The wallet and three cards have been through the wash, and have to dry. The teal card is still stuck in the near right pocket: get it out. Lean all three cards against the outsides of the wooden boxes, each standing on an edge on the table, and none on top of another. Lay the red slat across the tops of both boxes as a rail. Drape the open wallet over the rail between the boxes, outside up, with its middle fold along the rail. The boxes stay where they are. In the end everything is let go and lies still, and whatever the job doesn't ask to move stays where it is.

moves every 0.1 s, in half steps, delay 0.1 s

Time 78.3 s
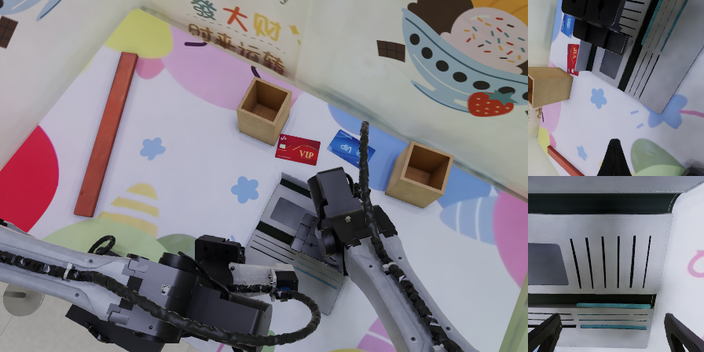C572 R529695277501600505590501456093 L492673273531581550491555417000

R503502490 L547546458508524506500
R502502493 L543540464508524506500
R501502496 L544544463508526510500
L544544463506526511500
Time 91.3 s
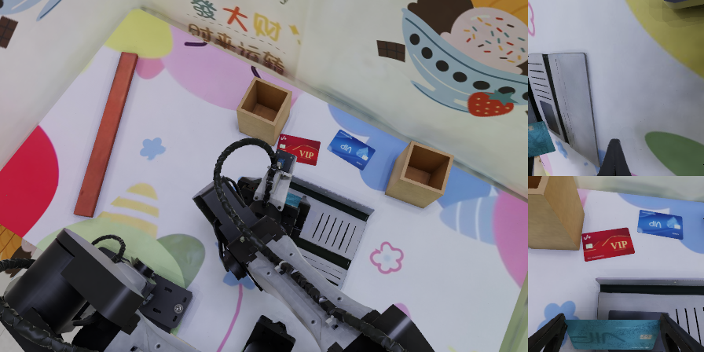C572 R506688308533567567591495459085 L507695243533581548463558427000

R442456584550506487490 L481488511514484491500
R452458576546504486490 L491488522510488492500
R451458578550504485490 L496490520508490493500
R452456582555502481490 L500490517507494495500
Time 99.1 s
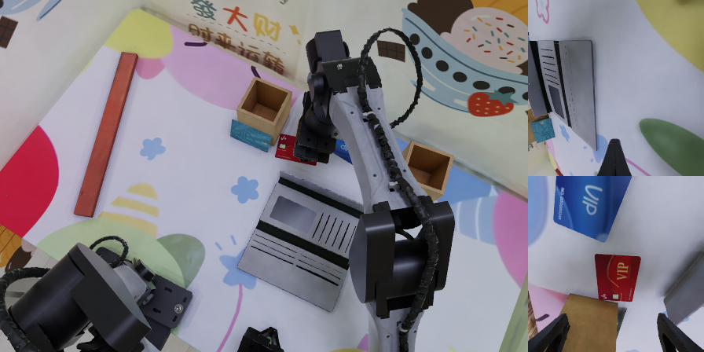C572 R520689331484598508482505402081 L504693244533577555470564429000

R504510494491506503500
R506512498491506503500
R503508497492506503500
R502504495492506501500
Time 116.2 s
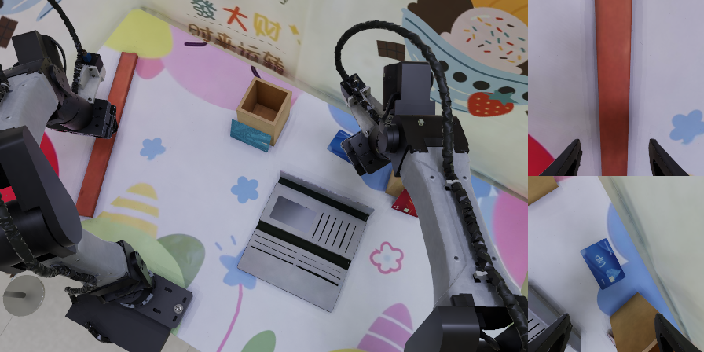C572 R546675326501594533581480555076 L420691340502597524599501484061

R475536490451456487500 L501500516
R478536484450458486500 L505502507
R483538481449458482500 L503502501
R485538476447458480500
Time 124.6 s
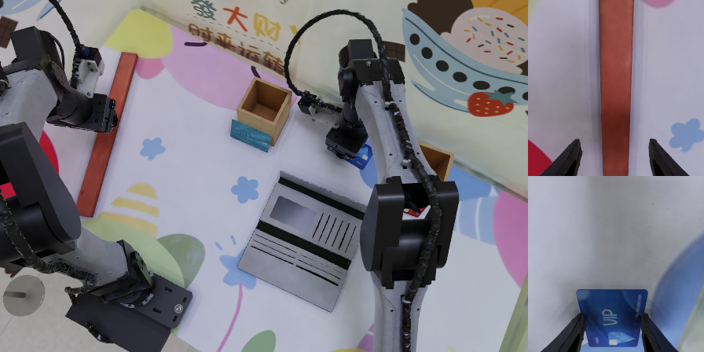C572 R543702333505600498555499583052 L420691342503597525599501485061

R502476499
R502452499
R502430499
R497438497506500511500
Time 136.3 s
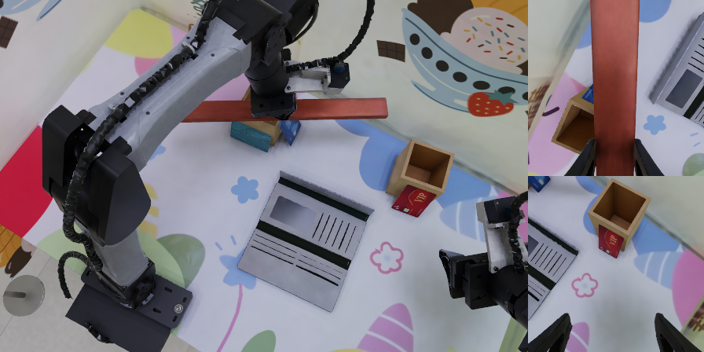C572 R577662274492582556599499516076 L514662333525597503497504400035

L581506478494542500490
L567506481494536500490
L567510479492540501490
L565514475492544503490
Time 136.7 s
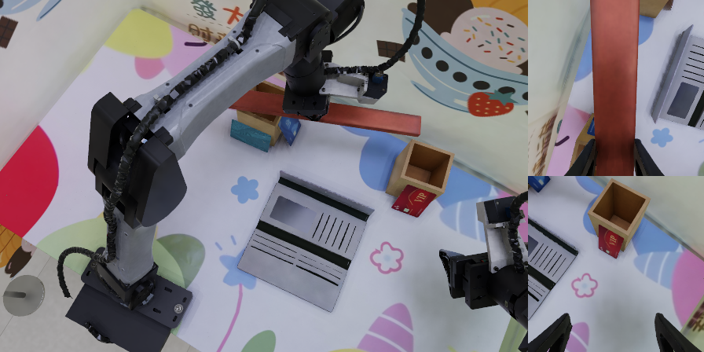C572 R577662274492582556599499516076 L525662332525597499480504402035

L569524478492544501490
L563536474490538501490
L544538474491528503490
L523538481491516503490
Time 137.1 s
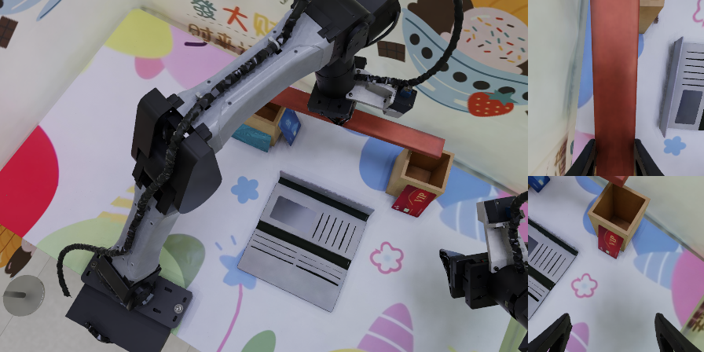C572 R577662274492582556599499516076 L536666331524597494462504407035

L510538486492510501490
L505528490494506500490
L503534490494504500490
L506530492493504498490
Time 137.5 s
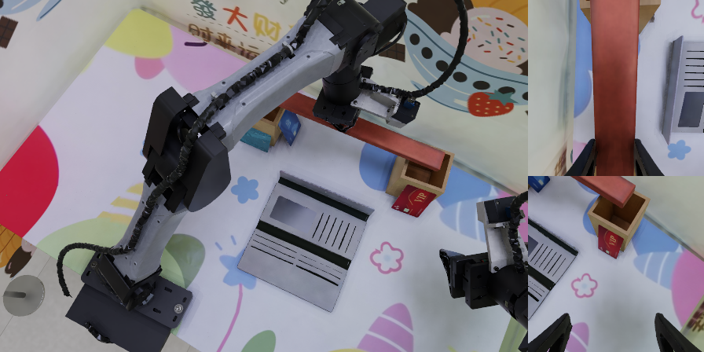C572 R577662274492582556599499516076 L536669330522597493459502409035

L506530492495502498490
L506526492495502498490
L506526492495502498490
L506516494496502495490
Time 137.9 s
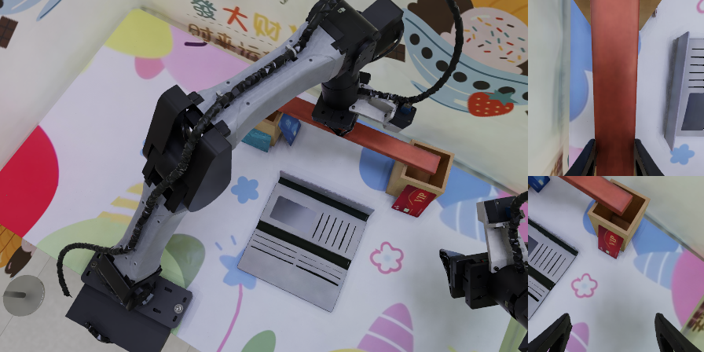C572 R577662274492582556599499516076 L537674330522597492459501409035

L504516492
L501518491
L497512491
L495508491
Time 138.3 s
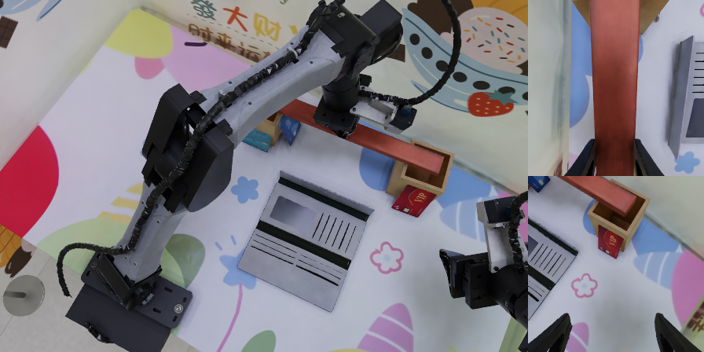C572 R577662274492582556599499516076 L538675330524597491459502409035

L493508492
L493508492
L495508491
L495508491
L495508491
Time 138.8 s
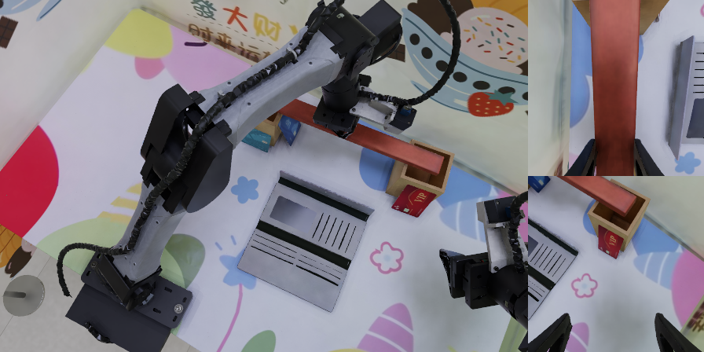C572 R577662274492582557599499516076 L538675330525597492459503409035

L495508493
L495508493
L495508493495502504490
L495508493
L496508495
L496508495
L498506494
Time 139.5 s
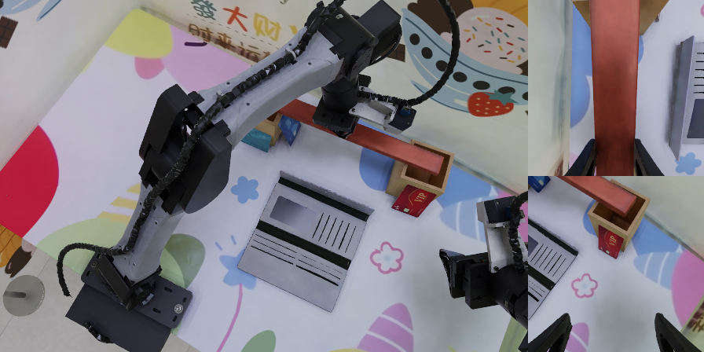C572 R577662274492582557599499516076 L538675330525597492459503409035

L499506496
L499506496
L499506498
L500506500
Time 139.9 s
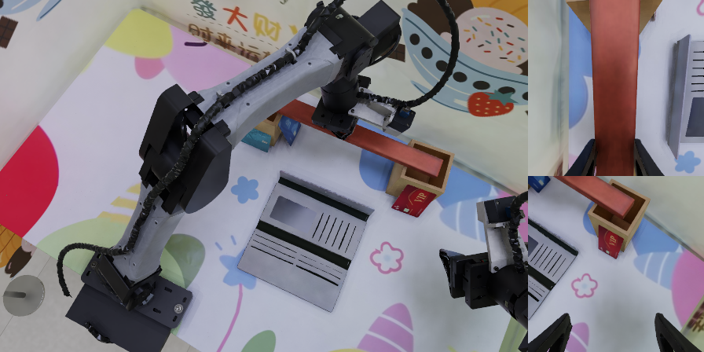C572 R577662274492582557599499516076 L537675329524597491457502410035

L500506500
L500506500498498501529
L500506500498498501529
L501504502500498500520
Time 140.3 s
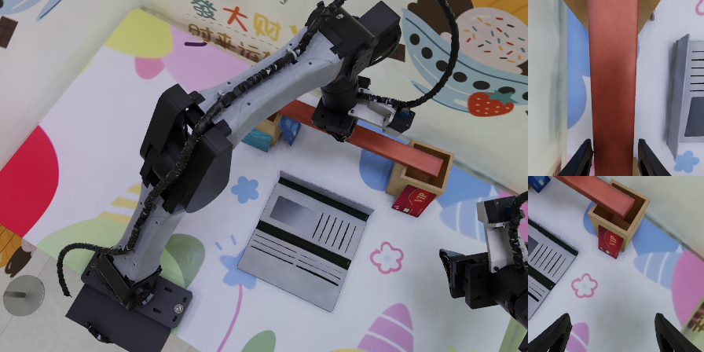C572 R577662274492582557599499516076 L536677328522597488457498410061

L505492507
L507486508507498495500
L506486506507498495500
L504468505505498496500
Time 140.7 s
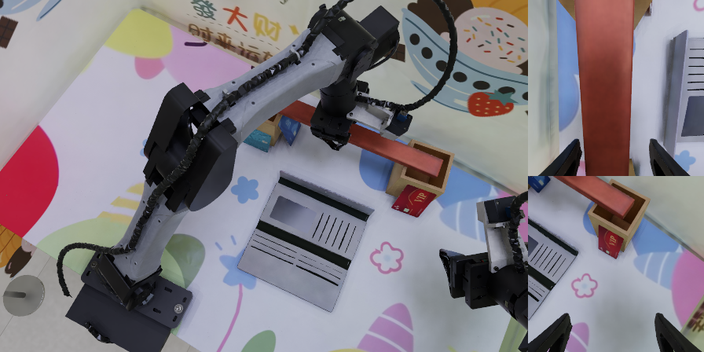C572 R577662274492582557599499516076 L536678328521597487458498409062

L503452501505498496500
L500434500505500496500
L499424498505500496500
L493436473509502501495
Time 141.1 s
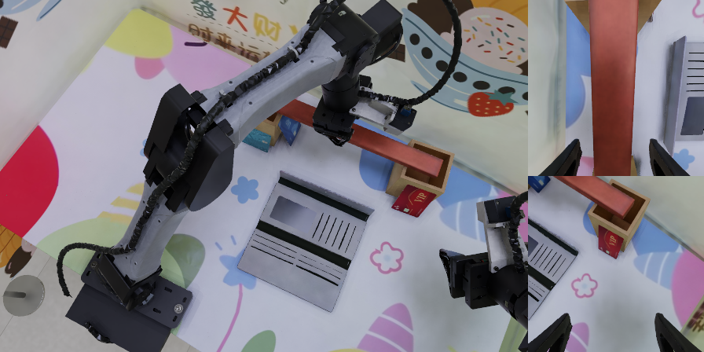C572 R577662274492582557599499516076 L538671329524597490458501409061

L485450450513502506495
L477480428513502514489
L474494424518502515492
L476502443519498512500
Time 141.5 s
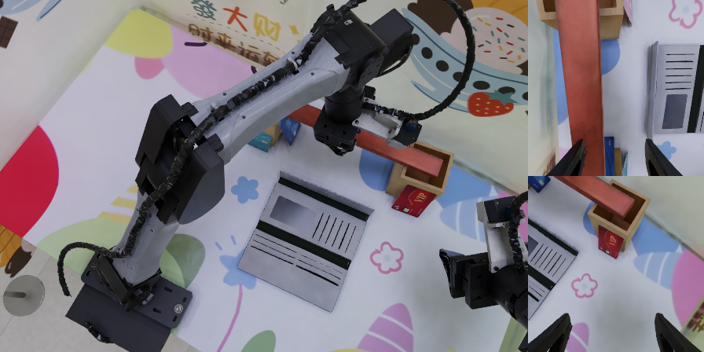C572 R577662274492582557599499516076 L535670317516598490455498410050

L479520459519496512494
L487526469519494512494
L488530472517494513500
L493514486515494507500
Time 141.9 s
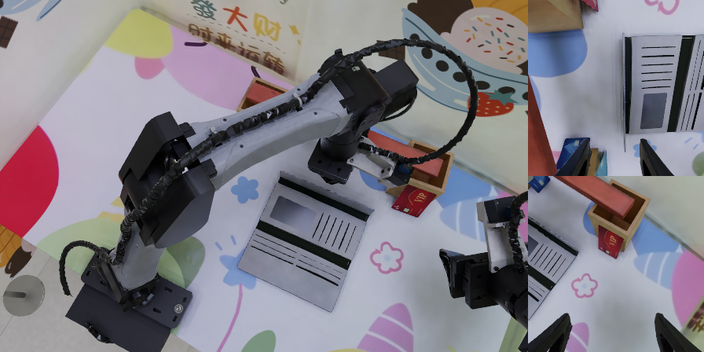C572 R577662274492582557599499516076 L531677307506600493455497411045

L497508499514494504500
L499506509513494500500
L499510509513496500500
L498510507511496500500
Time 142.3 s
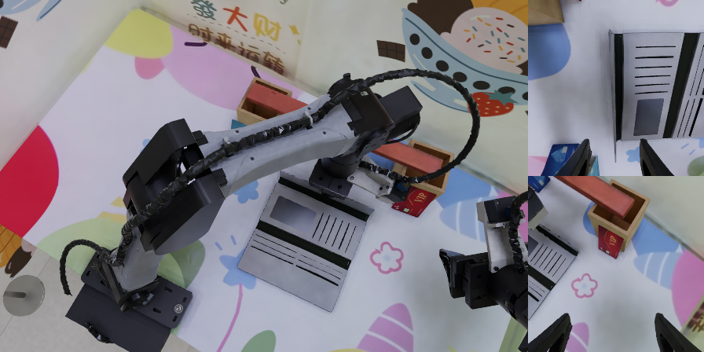C572 R577662274492582557599499516076 L530682305503600496457497410045

L501506508511498500500
L502504506511498500500
L501506504509500501500
L499508504508500504500
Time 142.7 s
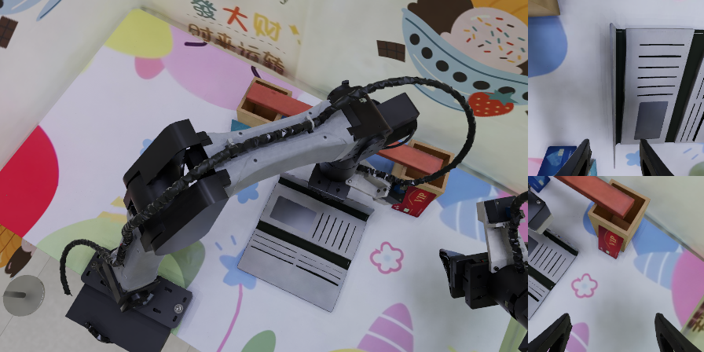C572 R577662274492582557599499516076 L530684305501600498458498409045

L498510505508500504500
L498508505508500504500
L498508505505500502500
L498504507
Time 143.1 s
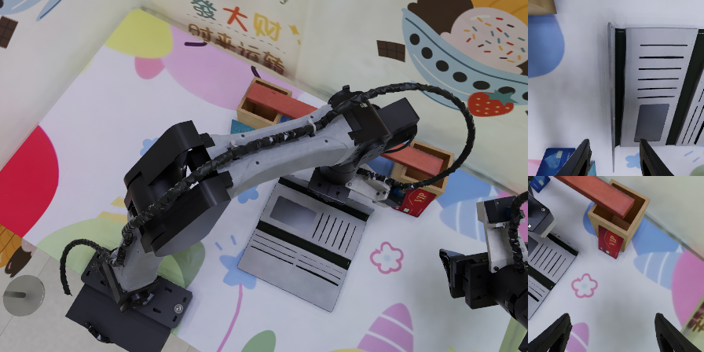C572 R577662274492582557599499516076 L530685305501600498458499409045

L498502507
L498502507
L498502507
L498502505
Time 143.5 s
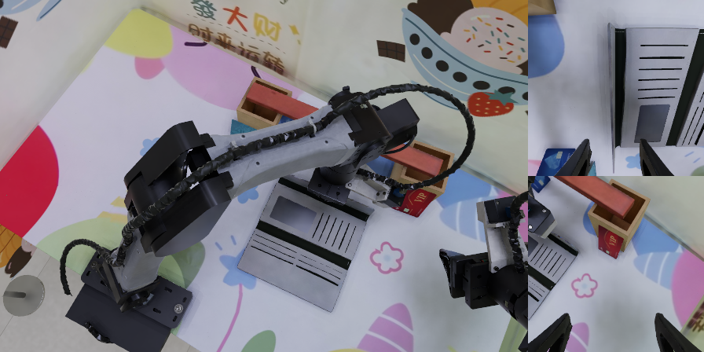C572 R577662274492582557599499516076 L530685305501600499458499409045

L498500505
hold
hold
hold
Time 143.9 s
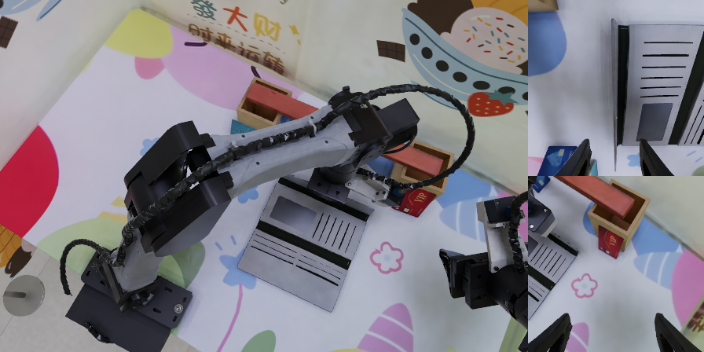C572 R577662274492582557599499516076 L530685306500600500458500409045

hold
L501518497
L503534497
L502546495
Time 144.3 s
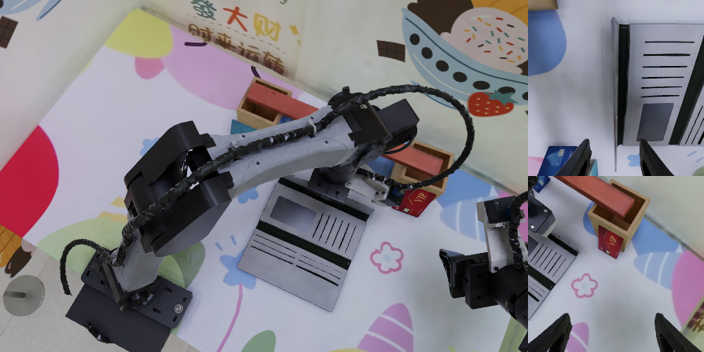C572 R577662274492582557599499516076 L529687306500600500458500409045

L505550496
L508546497
L510540499
L511532500
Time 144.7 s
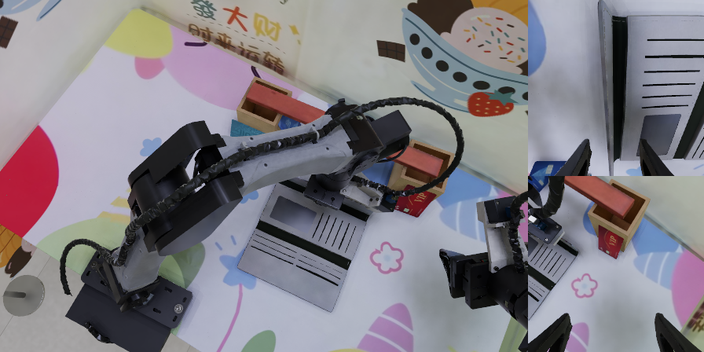C572 R577662274492582557599499516076 L529694305499600500458499409045

L509530501
L506524500
L504520499
L504514499
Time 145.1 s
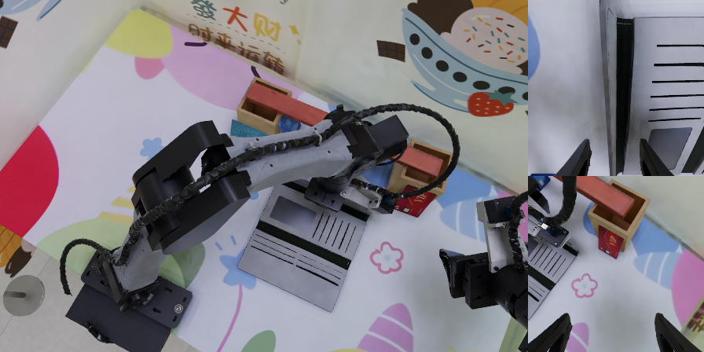C572 R577662274492582557599499516077 L530697305500600500458500409045

L504510499
L504508499499500503460
L501508497499500503460
L501506497499500503476
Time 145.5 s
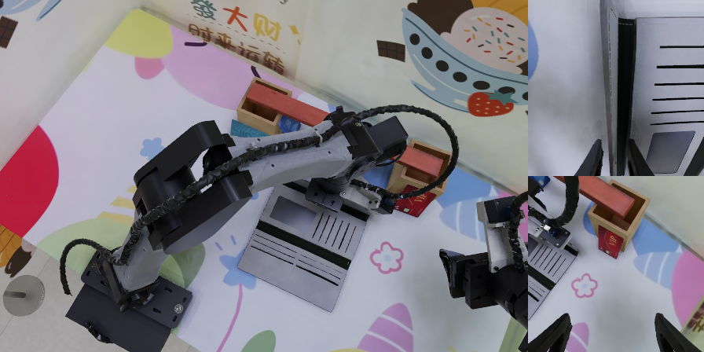C572 R577662274492582557599499516076 L530698305500600500458500409003

L504504499
L504504499
L504504501
L504502501
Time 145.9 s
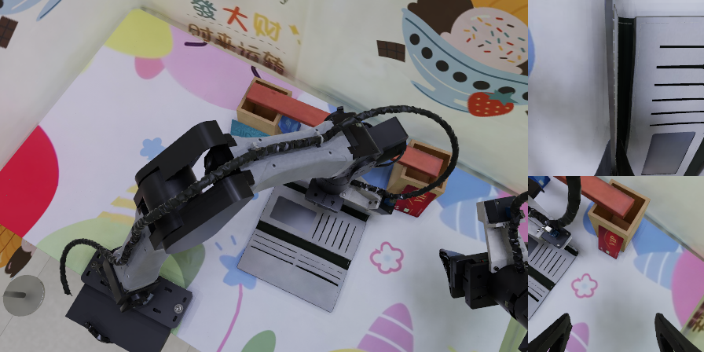C572 R577662274492582557599499516077 L530698305500600500458500409003

L502504499
L499478492506500498499
L495452485509500495499
L492428477514500493499
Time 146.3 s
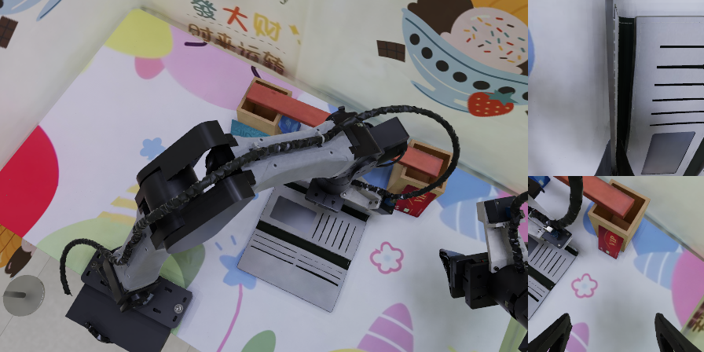C572 R577662274492582557599499516077 L530698305499600502458501409003

L488404472515500488499
L483384476519498487499
L478376484521496486499
L475374490525496487499
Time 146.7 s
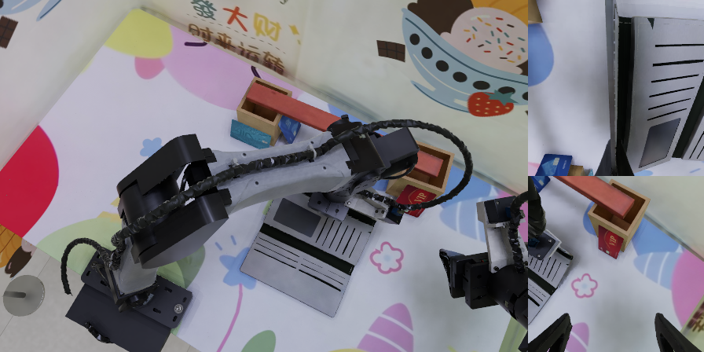C572 R577662274492582557599499516077 L530686300504600509457510410003

L477372493527496486499
L480364496530496483499
L482358502531496481499
L482352504533494480499
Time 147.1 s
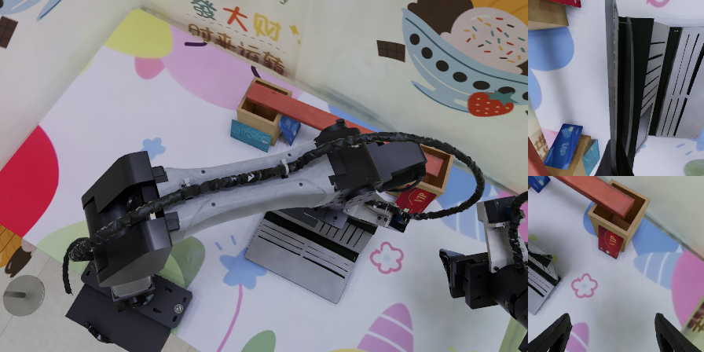C572 R577662274492582557599499516077 L529671297508598520457522413003

L481352507533494480499
L481350513537494479499
L479350520539494478499
L479346524543494477499
